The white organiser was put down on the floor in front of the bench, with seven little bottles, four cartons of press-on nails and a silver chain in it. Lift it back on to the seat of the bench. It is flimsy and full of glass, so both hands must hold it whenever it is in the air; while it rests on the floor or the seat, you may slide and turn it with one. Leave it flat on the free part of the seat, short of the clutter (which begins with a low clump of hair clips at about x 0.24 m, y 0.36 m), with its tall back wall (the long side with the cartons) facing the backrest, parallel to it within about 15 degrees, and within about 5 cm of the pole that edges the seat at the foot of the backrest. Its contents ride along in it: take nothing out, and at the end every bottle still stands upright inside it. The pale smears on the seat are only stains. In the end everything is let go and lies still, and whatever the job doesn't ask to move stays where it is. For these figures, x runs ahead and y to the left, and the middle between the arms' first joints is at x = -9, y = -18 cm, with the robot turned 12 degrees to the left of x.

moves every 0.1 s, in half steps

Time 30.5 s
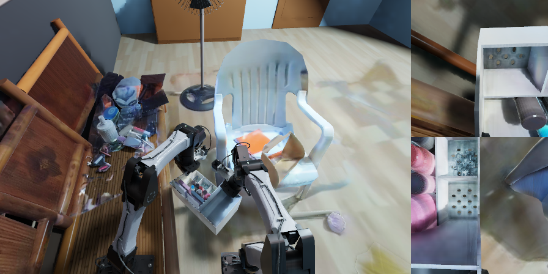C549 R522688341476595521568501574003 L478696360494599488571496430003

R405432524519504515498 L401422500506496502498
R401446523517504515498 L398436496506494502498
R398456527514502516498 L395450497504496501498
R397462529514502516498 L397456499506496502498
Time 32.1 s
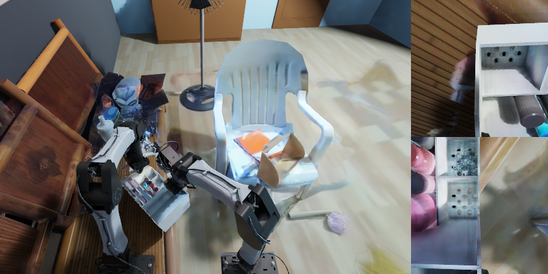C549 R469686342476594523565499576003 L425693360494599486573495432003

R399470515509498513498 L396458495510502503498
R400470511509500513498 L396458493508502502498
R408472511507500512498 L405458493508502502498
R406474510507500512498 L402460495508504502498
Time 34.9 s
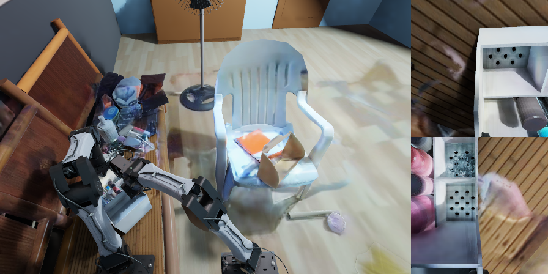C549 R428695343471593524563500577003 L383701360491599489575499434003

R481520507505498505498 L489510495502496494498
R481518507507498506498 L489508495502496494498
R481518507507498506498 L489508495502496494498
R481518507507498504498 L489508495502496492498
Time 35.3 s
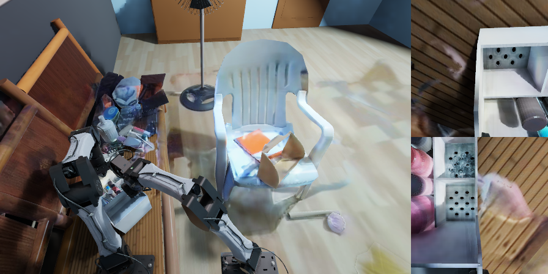C549 R428696343471593524564500577004 L383701360491599489575499434003

R481516507505498503498 L489508495502496492498
R481516507505498503498 L490508497504498493498
R481516507505498503498 L488508497504498493498
R481516507505498503498 L488508497502496492498
R481516507505498503498 L488508497502496492498
R481516507505498503498 L490508497502498492498
R481516507505498503498 L488508497504498493498
R490512506504500501498 L494504498501498496498
R500506506501500498498 L500500500500500500498
R498506506501500498532
R498508506502500499532 L496500499
R499506504501500498520 L494500498
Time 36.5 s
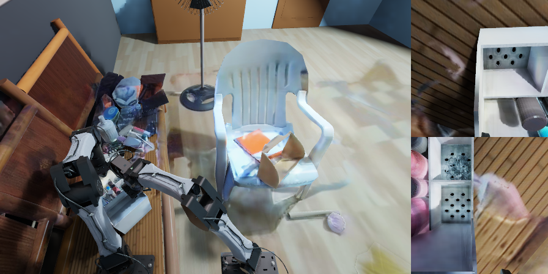C549 R428696344472593525563498577033 L383701360490599488575499433003

L492498498
R497502497 L492498498
R497502497 L492500498
R497490495 L492500498
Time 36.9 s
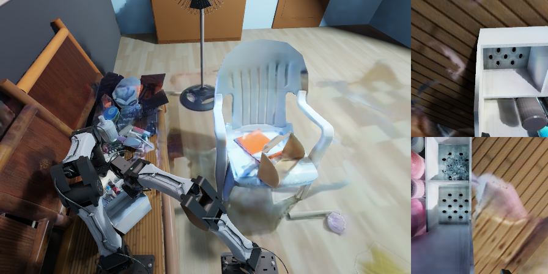C549 R428697345472593526563497577033 L383701360490599488575499433003

R499476496 L492498498
R511450489 L492498498
R524430481 L492498498
R543420470 L492498498
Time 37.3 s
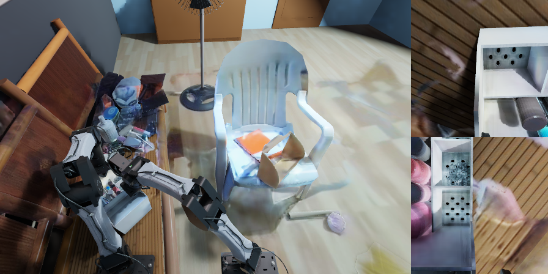C549 R428693345472592526563497577033 L383701360490599488575499433003

R555406463 L492498498
R558404460 L492498500
R568400454 L492498500501498498498
R578410448 L492498500501500498498
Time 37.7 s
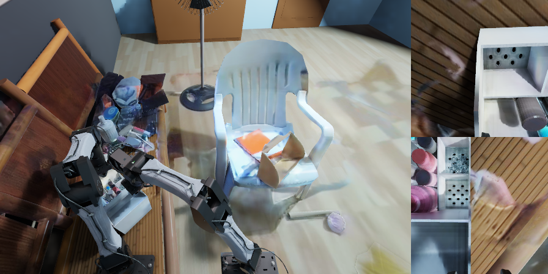C549 R434682342471592526563498577033 L383701360490599488575499433003

R580430449 L492498500
R580440447 L492500500501508498498
R578448448 L492500500501512498498
R576454448 L491500502501514498498
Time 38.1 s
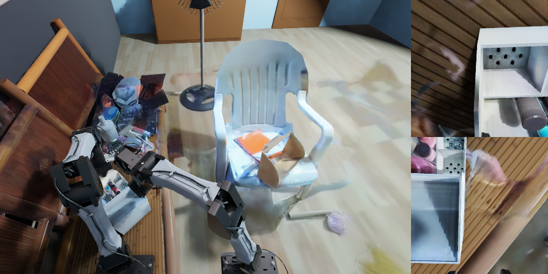C549 R443676336472593526563497578033 L383701360490599488573499431003

R556458459 L491500502502512499498
R549464463 L491500502502514499498
R549472465 L491500502502518499498
R551476464 L491500504502520499498
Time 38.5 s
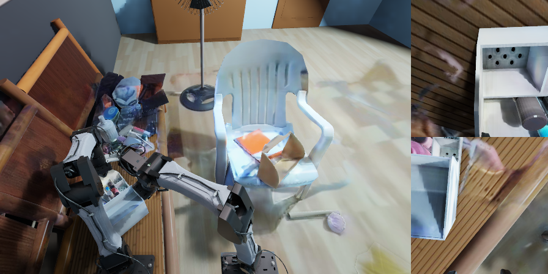C549 R448673333472593526563497578033 L384701360490599488568498427003

R546470467 L489500503504518499498
R539470471 L488500505504514499498
R538472473 L488500505504520499498
R539476471 L488500507504526499498
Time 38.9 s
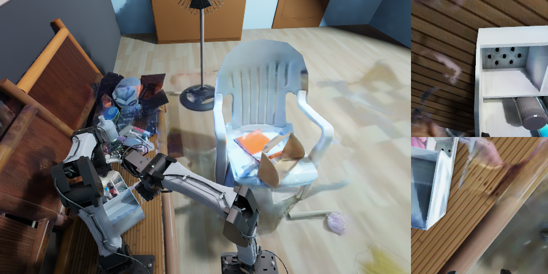C549 R451671332472592526563498578033 L384701360489599488562497421003

R538478473 L487500509504526499498
R534480474 L487500511506532500498
R529480477 L487500511506536500498
R527482478 L486500513507540498498
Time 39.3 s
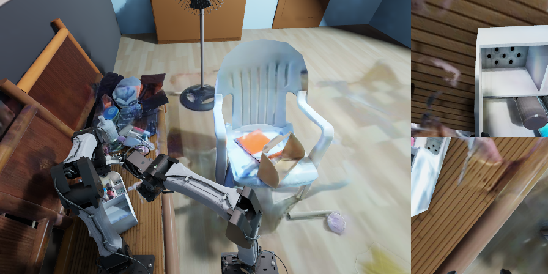C549 R452671331472592526563497578033 L384701360487599489549497413003

R524482479 L486500515507544498498
R524482479 L486500515507542498498
R524482479 L488498515509540496498
R521484483 L488500515509534496498
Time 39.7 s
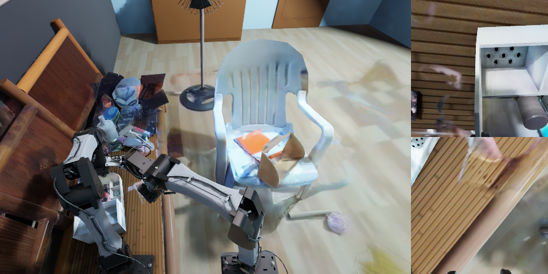C549 R454670330472593525563498578033 L383701360485598491533496406003

R513490489 L490500516509530496498
R506500493 L490500516507522496498
R501506496 L492500514508516494498
R499506498 L493500513510508494498
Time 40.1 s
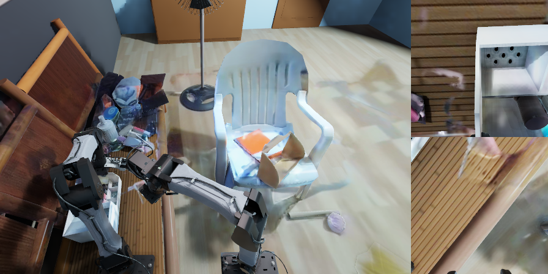C549 R456668328472593525564498577034 L383701360484598492519496402003

R498504499 L493500513510504494498
R496502499 L493498513510500494498
R496502499 L493498513510500494498
R496502501 L493498513510500494498
R496502501 L493498513510500494498
L493498513510500494498
L493498513510498494498
L493498513510498494498
L493498513510498494498
L493498513510498494498
L493498513510498494498
L493498513510498494498
L497500505505500497498
L500500500500500500498
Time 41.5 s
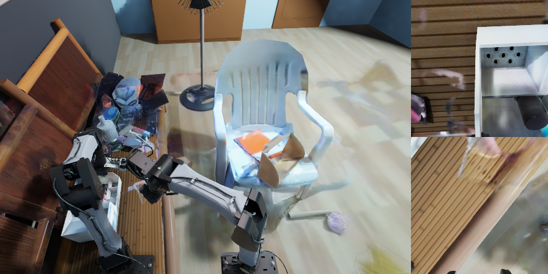C549 R456668328472593525564498577034 L382701360483598493518496402003

L500500500500500500526
L498500499501500498526
L498498501503496497518
L492492506507492498500
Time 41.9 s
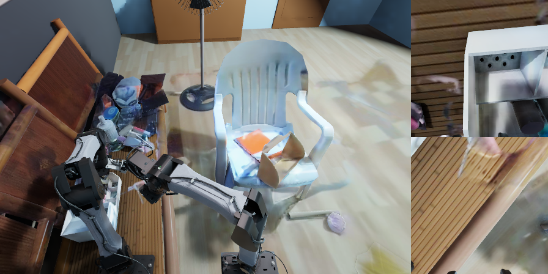C549 R456668328472593525564498577034 L383702360482598490513493401027

L492492506507490498500
L492492506507488496500
L493486504505488495500
L497480503505490495500
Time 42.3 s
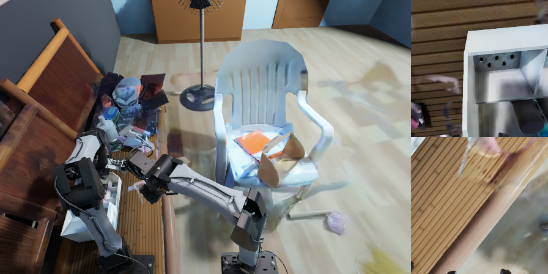C549 R456669328472593525564498577034 L383702360481598490513493401028

L498462501503492497500
L499448498501492496500
L498424499505492497500
L499412498507492498500
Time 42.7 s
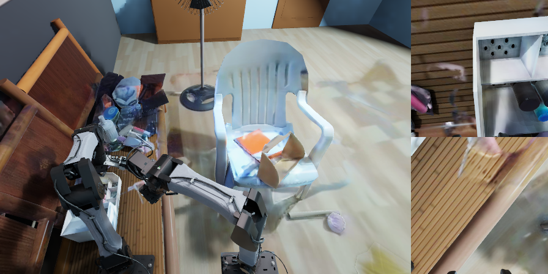C549 R456669328472593525564498577034 L383697361481598491513494401028

L500398494513492499500
L500388494520492503500
L501390490522492504500
L499388489524492504500
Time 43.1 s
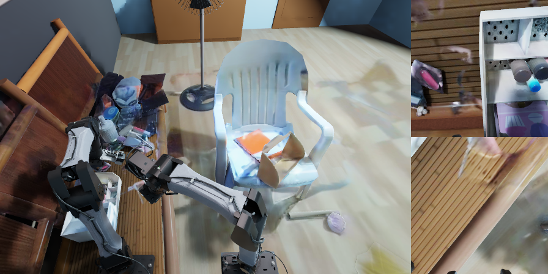C549 R456668328472593525564498577034 L383685362479598496514499401028

L498404493520492503500
L497424495516492500500
L498444493513492499500
L498458491511492499500
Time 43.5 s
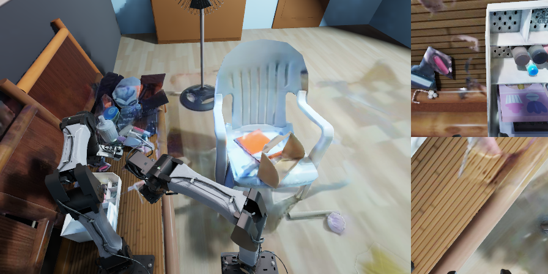C549 R456668328472593525564498577034 L383679362478597500513503401028

L498462491511492499500
L498464493511492499500
L497464495513492499500
L497464495513492499500
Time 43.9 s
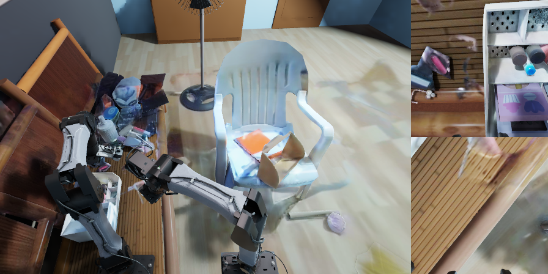C549 R456668328472593525564498577034 L382678362478598500515503401028

L499464498513494499500
L501470498511496499500
L502484501
hold
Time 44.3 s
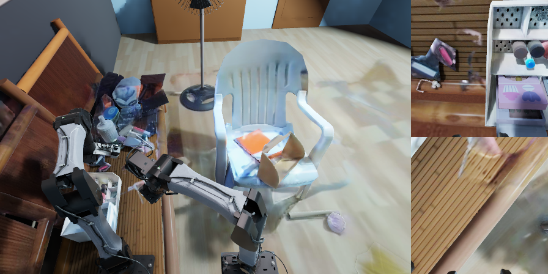C549 R456668328472593525564498577034 L382673361478597505517508402028

L501506502
L499506502
L499506502
L498506501
L498506501
L498506501
L499506502
L499506502
L499506502
L499506502
L499506502
L499504502
L499504502
L499504502
L499504502
L499504502
L499504502
hold
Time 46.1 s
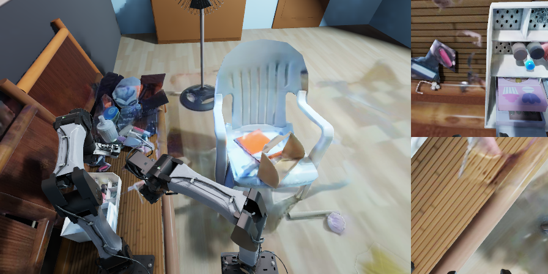C549 R456668328472593525564498577034 L382674361479598504517508402028

hold
hold
hold
hold
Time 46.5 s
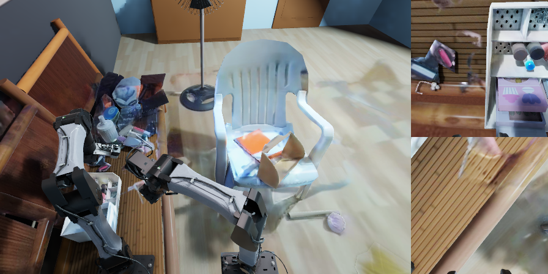C549 R456668328472593525564498577034 L382674361479598504517508402028

done
